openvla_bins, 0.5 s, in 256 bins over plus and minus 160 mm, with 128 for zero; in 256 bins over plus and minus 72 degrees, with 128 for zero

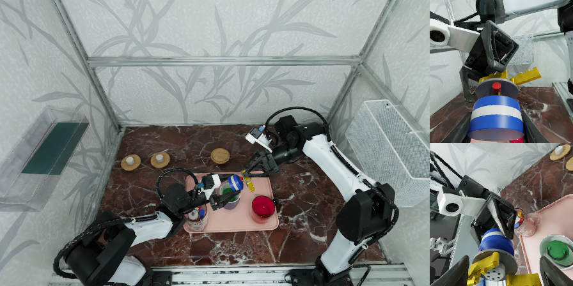R 106 88 718, -88 44 16, 9 -16 98, 75. L 59 134 717, 94 -33 7, 32 81 -49, 54. Camera 889, 0 -64 -77

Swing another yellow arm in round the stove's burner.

128 129 128 157 112 123 201 127 126 130 128 127 126 35
